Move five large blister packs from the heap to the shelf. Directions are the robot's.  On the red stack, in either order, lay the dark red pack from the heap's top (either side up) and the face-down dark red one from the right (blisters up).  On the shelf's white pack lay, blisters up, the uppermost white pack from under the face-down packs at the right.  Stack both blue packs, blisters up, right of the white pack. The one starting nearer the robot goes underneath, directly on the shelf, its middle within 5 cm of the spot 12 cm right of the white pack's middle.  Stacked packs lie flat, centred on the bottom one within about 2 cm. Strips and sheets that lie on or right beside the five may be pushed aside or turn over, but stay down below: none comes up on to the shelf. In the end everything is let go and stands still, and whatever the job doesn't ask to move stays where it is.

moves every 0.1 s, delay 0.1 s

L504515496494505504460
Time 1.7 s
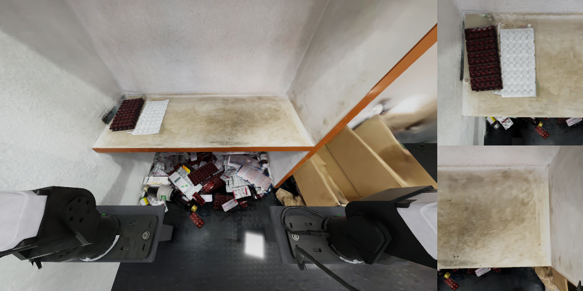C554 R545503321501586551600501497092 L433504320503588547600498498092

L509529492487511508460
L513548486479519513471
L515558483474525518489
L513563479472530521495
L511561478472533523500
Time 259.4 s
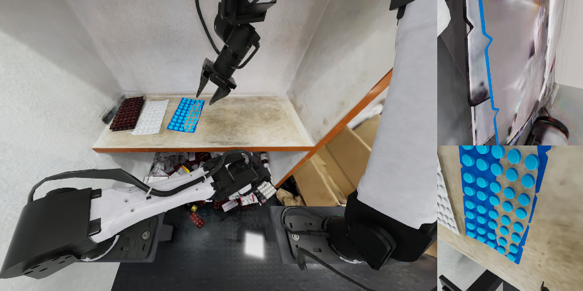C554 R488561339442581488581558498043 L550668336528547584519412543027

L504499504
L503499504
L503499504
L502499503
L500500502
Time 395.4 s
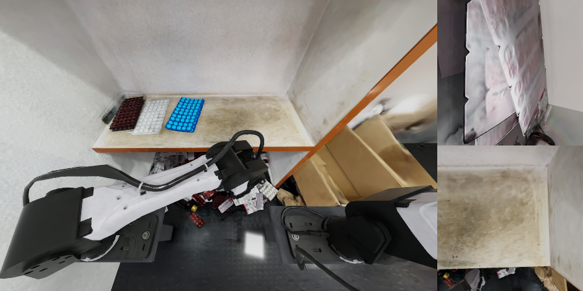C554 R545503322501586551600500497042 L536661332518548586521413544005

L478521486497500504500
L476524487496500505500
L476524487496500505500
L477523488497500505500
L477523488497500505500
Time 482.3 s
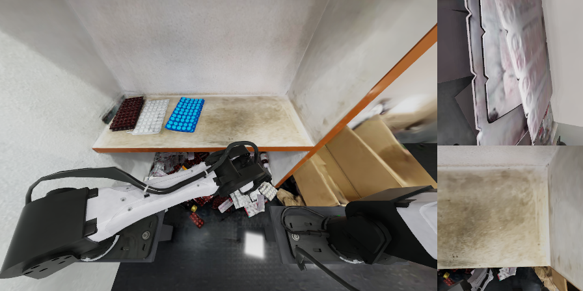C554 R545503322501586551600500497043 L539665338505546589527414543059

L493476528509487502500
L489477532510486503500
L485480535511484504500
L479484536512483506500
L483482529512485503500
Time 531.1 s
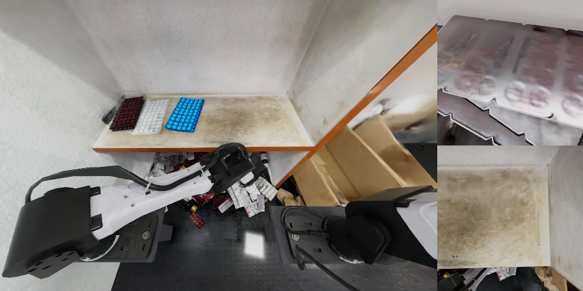C554 R545503322501586551600500497043 L524669343476549584597510522089

L502502496
L501502497
L502501497
L502502497
L502502498
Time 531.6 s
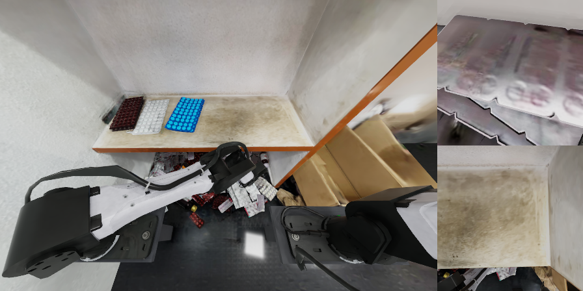C554 R545503322501586551600500497043 L523669343476549584597511522089

L502501498
L502501498
L502501499
L502501499
L502501499
L502501499
L502501499
L502501500
hold
L502501500
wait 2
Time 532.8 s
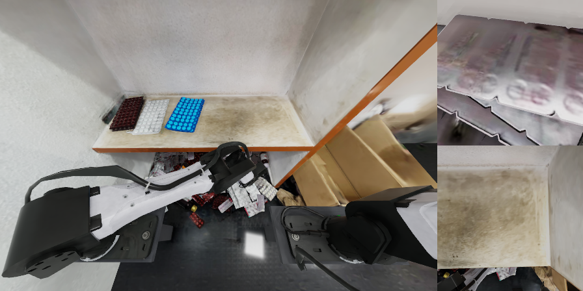C554 R545503322501586551600500497043 L523669343476549584597511522089

L499501498
L496501496500499499500
L492501494
L489501493499498500500
L487501494
L486500495500497500500
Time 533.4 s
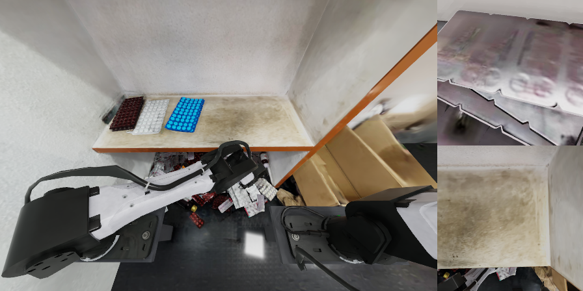C554 R545503322501586551600500497043 L523669341476550583597511521089

L487500497501497500500
L486500497501497501500
L485499497501497501500
L485499497501497501500
L487499499502497501500
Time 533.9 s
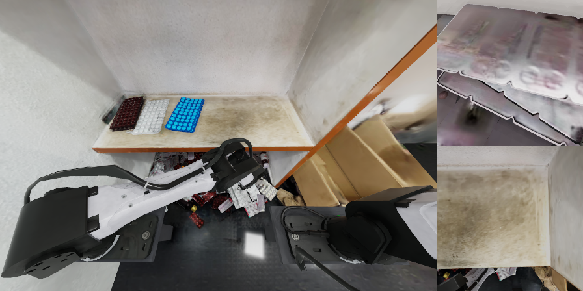C554 R545503322501586551600500497043 L521670339476552582597510522089

L490495503503497501500
L491495503503497501500
L491495503503497502500
L491495504503497501500
L492495504503497501500
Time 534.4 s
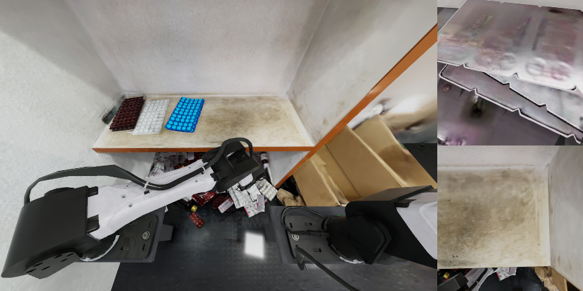C554 R545503322501586551600500497043 L520670338476553582597510522089

L494496504503498501500
L497496503503498501500
L498496503
L499496504
L500496504
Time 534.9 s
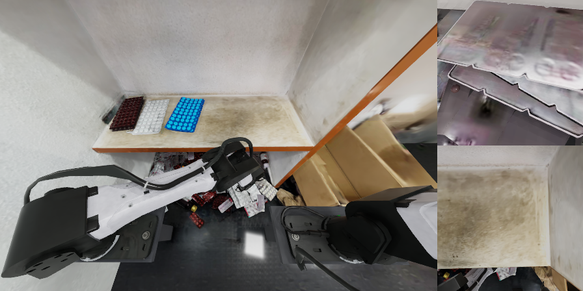C554 R545503322501586551600500497043 L519670337475552582597512522089

L500497504
L501497504
L501497503
L501498503
hold
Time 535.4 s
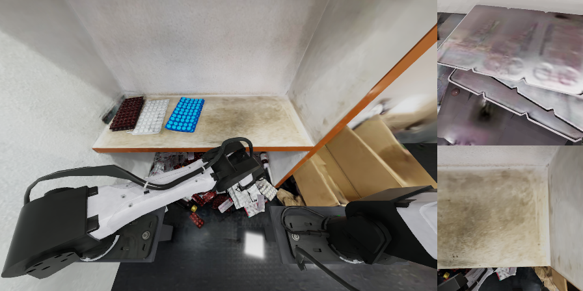C554 R545503322501586551600500497043 L519669338474551582597511523089

hold
L498501499
L498502499
L498502499
L498502498
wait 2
